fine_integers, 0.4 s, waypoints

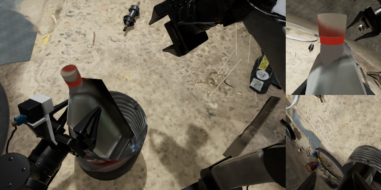R 322 -264 318, 49 22 -84, -82 -23 -53, 62. L 251 -61 235, 62 -78 7, -74 -55 39, 72. Camera 0 -9 717, 42 -32 -85, -41 -90 14
32153,-26354,31799,-21073,15649,-3756,6241,25132,-6134,23467,16331,-4218,14441,7204

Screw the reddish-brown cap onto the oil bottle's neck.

32148,-26354,31795,-21089,15631,-3762,6200,24486,-6638,20855,16542,-4529,14133,3049
